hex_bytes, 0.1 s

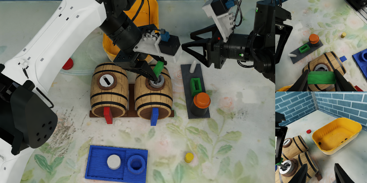R 127 557 427, -84 35 41, 50 23 83, 48. L 42 549 343, 61 75 -27, -49 8 -87, 44. Camera 730, 0 89 46, 100 0 0

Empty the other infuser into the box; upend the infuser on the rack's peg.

8008008008008008007A88097987FA8B97FF715FFF
